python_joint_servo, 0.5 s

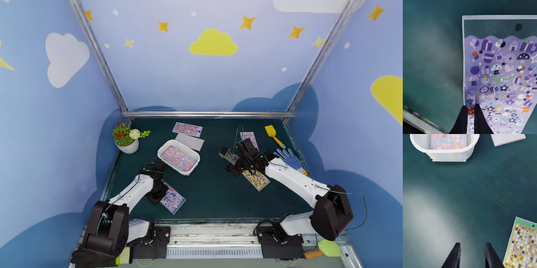R joints 32 82 61 -39 -11 -18, 276 -83 142, 31 42 -85, 80 -60 0, 29. L joints -12 73 35 -55 0 -63, 158 270 26, -4 1 -100, 78 -63 -4, 9. Camera -123 65 893, 64 -1 -77, 0 -100 1
right.servo_j([0.563, 1.428, 1.059, -0.687, -0.198, -0.317])
right.gripper.move(0.029)
left.servo_j([-0.208, 1.276, 0.614, -0.968, -0.006, -1.096])
left.gripper.move(0.009)

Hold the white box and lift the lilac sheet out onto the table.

right.gripper.move(0.028)
left.servo_j([-0.241, 1.249, 0.598, -0.953, -0.001, -1.157])
left.gripper.move(0.002)
